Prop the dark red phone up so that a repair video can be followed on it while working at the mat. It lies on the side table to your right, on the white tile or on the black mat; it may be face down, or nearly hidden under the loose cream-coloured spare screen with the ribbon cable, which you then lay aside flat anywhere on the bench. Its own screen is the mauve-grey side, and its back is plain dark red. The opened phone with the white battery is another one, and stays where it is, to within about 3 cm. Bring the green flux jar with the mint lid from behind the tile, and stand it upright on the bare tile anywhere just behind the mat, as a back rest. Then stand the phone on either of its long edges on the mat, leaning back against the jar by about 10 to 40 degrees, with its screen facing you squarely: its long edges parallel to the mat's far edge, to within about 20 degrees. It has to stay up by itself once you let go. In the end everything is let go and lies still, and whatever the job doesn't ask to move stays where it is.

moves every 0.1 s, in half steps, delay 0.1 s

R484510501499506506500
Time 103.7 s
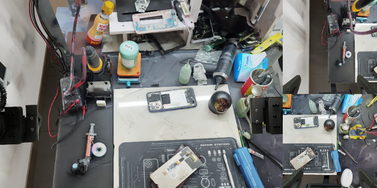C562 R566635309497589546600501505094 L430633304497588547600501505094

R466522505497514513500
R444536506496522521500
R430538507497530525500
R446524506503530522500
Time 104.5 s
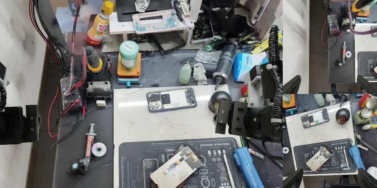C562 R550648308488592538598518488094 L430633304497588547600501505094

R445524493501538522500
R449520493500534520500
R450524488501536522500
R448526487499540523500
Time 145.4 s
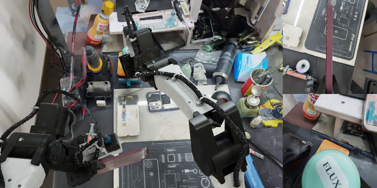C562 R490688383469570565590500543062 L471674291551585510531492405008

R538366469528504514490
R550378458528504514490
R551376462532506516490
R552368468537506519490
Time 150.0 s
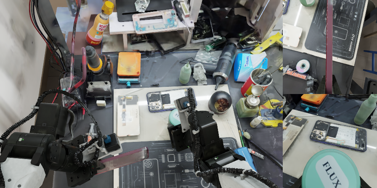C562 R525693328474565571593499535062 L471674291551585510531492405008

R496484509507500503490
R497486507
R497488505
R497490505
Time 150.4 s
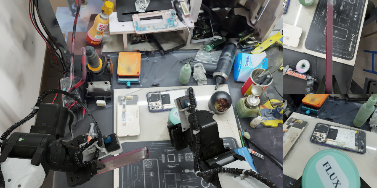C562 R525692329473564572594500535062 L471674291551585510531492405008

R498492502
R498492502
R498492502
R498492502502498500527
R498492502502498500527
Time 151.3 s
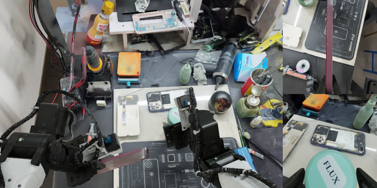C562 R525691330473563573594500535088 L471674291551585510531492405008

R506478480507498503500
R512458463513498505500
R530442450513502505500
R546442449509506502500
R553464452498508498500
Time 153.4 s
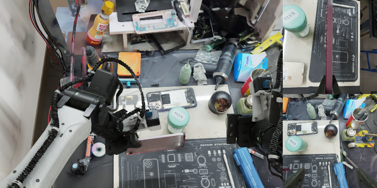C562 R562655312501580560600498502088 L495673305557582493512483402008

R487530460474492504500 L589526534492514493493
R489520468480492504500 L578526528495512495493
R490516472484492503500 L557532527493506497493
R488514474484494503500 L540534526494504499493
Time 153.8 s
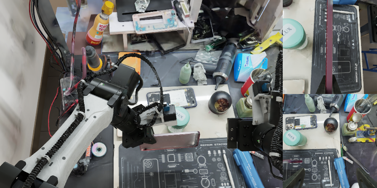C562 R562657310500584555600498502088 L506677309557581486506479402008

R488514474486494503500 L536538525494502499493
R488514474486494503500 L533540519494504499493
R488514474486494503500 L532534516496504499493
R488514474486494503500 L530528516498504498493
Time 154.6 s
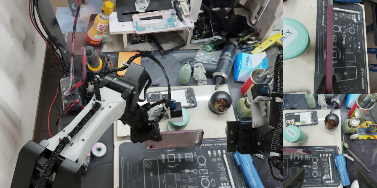C562 R561658308499586551600499503088 L510684312555581481506474404008

R496502493 L527524511
R497502495 L522518507
R497502495 L519514502
R497502495 L519512502
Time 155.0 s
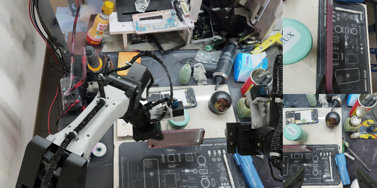C562 R561659307499586551600499504088 L511686314555581480506473404008

R497502495 L519512502
R497502495 L517512502
R497500497 L517512502
L517512502
L517512502
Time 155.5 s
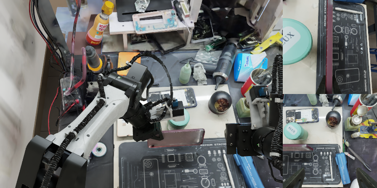C562 R561659307498587550600500505088 L511686314555581480506473404008

L517512502
L515510501
L510508500
L506502501
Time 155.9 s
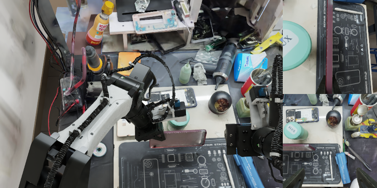C562 R561659306498587550600500505088 L512687313555581479505472404008

L505500503
L503500503
L503500503
L503500503
L503500503
L503500503
L503500503
L503500503
L503500503
hold
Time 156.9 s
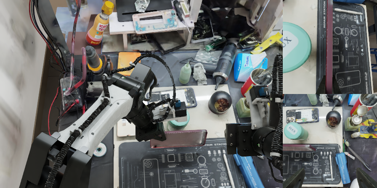C562 R561659307498587550600500505088 L513687314555581479504472404008

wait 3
L500508502
L499512506
L501520512498498500493
L499524516497498503493
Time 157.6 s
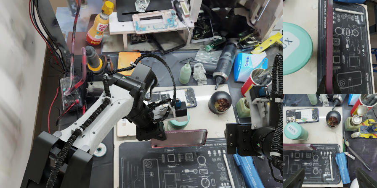C562 R561659307498587550600500505088 L513688314555581479504472404008

L498526519
L496526517497498503493
L492524510495498503493
L493520508495498503493
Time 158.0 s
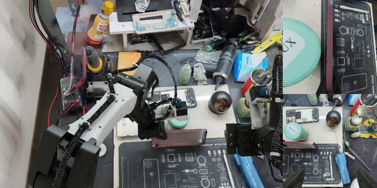C562 R561659307498587550600500505088 L514693316555581477504470405008

L493512504
L493510504
L493510504498498502523
L492510502498498502523
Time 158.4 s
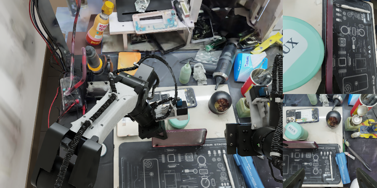C562 R561659307498587550600500505088 L514693317554580476505469405010

L490510502498498502517
L488512503
L486512501
L486512501
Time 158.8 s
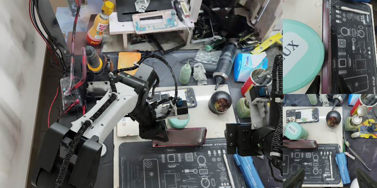C562 R561659307498587550600500505088 L515693317556580476504469405030

L477498507501496504500
L470486511504492501500
L457462518510488500500
L442440525514484497500
L431420523520482496500
L430412517522482495500
L447440503514488499500
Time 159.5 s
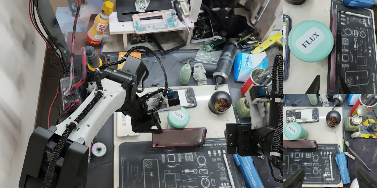C562 R561659307498587550600500505088 L509685322560579486510475404030

L466472495507492503500
L477498491499496504500
L479506488497498507500
L479504490499498506500
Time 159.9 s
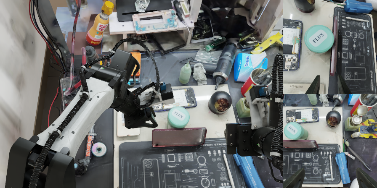C562 R561659307498587550600500505088 L506679323562578492513480403030

L479504490499496506500
L479504490499496506500
L479504490499496506500
L479504490499498506500
L479504490499498506500
L480500492
L482498494
L482498494
L480498494
L482498494
L482498494
L480498494
L482498494
L482498494
L480498494
L480498494
L482498494
L482498494
L480498494
L482498494
L482498494
L482498494
L480498494
L480498494
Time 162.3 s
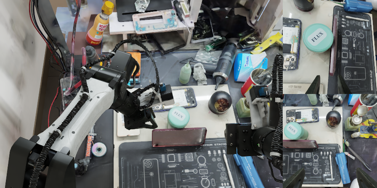C562 R561659307498587550600500505088 L506680323561578491513479403030

L483498496
L483498496
L485498495
L485496495
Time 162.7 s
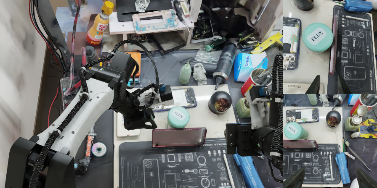C562 R561659307498587550600500505088 L506680322561578491513479403030

L483496496
L485496495
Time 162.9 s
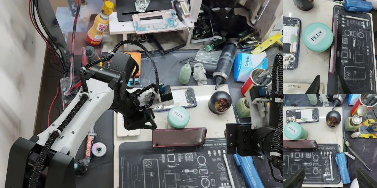C562 R561659307498587550600500505088 L506680322561579491513479403030

done
